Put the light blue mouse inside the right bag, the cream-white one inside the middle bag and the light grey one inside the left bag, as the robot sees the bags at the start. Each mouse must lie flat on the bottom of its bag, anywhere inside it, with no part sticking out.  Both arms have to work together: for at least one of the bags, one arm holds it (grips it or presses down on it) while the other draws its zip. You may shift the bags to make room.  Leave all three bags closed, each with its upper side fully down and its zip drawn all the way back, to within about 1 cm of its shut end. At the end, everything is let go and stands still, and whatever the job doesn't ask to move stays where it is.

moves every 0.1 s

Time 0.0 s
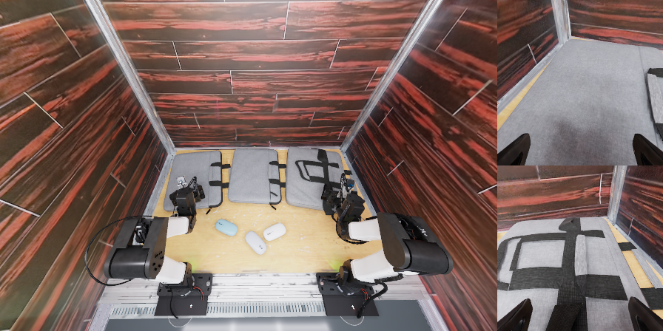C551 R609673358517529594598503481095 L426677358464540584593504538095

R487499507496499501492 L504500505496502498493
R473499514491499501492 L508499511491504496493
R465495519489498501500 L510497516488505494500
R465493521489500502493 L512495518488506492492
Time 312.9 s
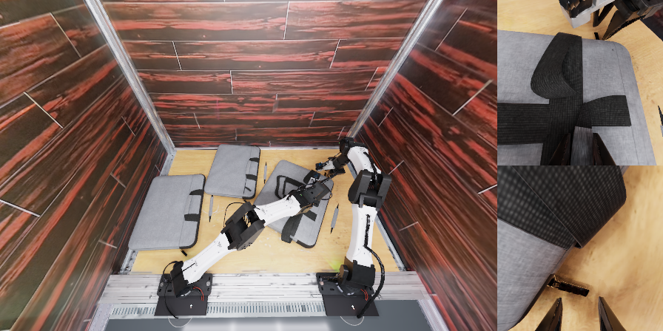C551 R617694394489598516490483598037 L582682354544564563586490450019

R497508501 L498505498
R496507501 L498505498
R496506500 L498505498
R496505501 L498505498
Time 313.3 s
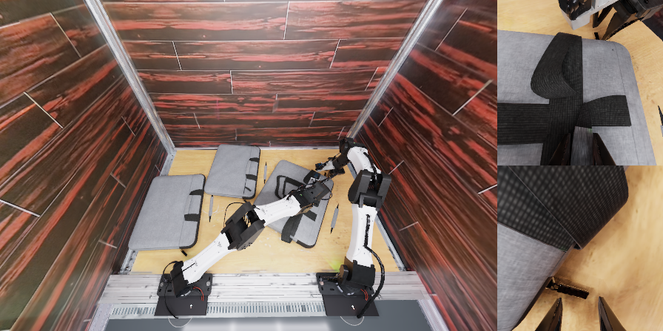C551 R617694394489598516490482598037 L582682354544564563586490450019

R496505500 L498505498
R497504500 L498505499
R498503500 L498504499
R499502500 L498504499
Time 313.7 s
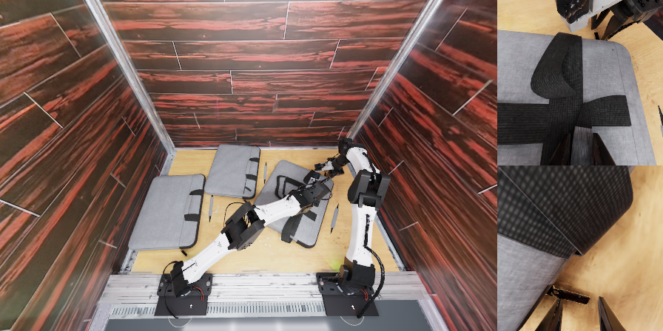C551 R617695394489598516490483598037 L582682354544564563586490450019

L498505498
L498505498
R499498501 L498504498
R500498501 L498505498
L498505498
L498505499
R500498501 L498505499
R500498501 L498505498
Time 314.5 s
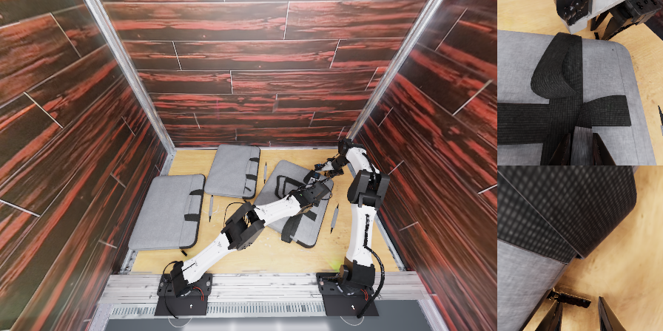C551 R617696394488598515490483598037 L582682354544564563586490450019

R500498500 L498505498
L498504498
R501497497500500499495 L498507500
R502495495500500499495 L499509502500500500490
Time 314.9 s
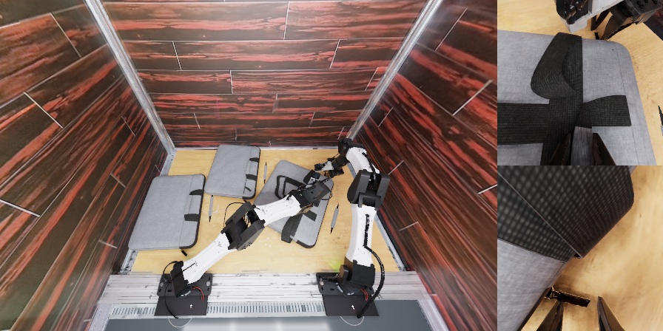C551 R617696394488598515490483598034 L582682354544564563586490450019

R502496493500500500492 L500509501
R503495492501500499495 L500509500
R504493492502500499492 L501509500
R505494491501500499494 L500509500
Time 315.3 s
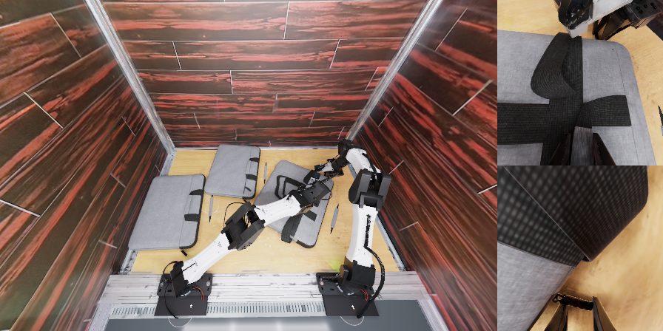C551 R617697393488598517490482598025 L582682354544564563586490450019

R505494488500500500491 L500509500
R504495485499500500494 L501509500
R503496483498500500491 L501509500
R503496483498499500494 L501509499
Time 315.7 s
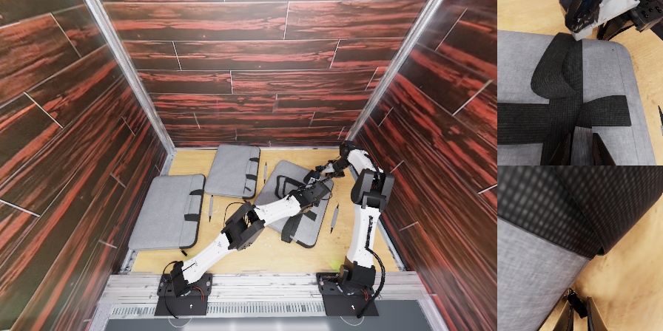C551 R618697391488598517491482598014 L582682354544564563586490450019

R504497488499499500484 L501509500
R503497492499499499487 L501509500
R502497494500499499490 L501509500
R502497494500499499490 L501509499
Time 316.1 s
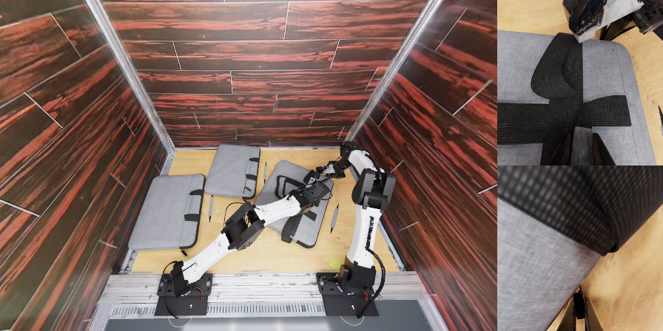C551 R618697390488598516491483598011 L582682354544564563586490450019

R503497494500499499490 L501509500
R503497494 L501509500
R503497494 L501509500
R502497495 L501509499
